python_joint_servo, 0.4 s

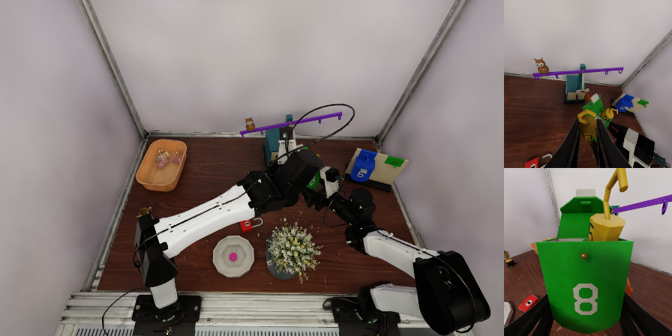R joints 16 73 24 43 -23 -1, 347 -140 198, 78 61 -11, 61 -79 -2, 70. L joints -62 100 103 -32 -46 -37, 324 -58 355, 92 -20 -34, -12 -96 25, 21. Camera -147 63 894, 62 -1 -79, 0 -100 2
right.servo_j([0.276, 1.275, 0.426, 0.745, -0.396, -0.017])
right.gripper.move(0.070)
left.servo_j([-1.084, 1.738, 1.803, -0.561, -0.805, -0.640])
left.gripper.move(0.021)

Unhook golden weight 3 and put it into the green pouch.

right.gripper.move(0.059)
left.servo_j([-1.085, 1.853, 1.925, -0.688, -0.703, -0.655])
left.gripper.move(0.015)
